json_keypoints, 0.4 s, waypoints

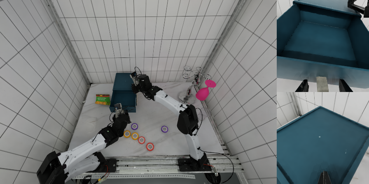R 503 98 239, 70 56 -45, 63 -78 0, 0. L 291 161 189, 92 -2 -39, 5 -98 18, 45. Camera -107 55 875, 64 0 -76, -1 -100 -1
{"right": {"points": [419.4, 30.9, 292.7, 496.8, 105.8, 238.7, 509.3, 90.2, 238.7]}, "left": {"points": [180.5, 163.7, 235.5, 292.8, 128.8, 195.0, 289.6, 192.9, 183.3]}}

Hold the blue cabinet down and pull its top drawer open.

{"right": {"points": [419.1, 30.6, 336.2, 493.6, 102.4, 274.6, 506.1, 86.8, 274.6]}, "left": {"points": [140.6, 157.7, 231.5, 240.6, 109.5, 175.0, 245.2, 175.5, 166.2]}}
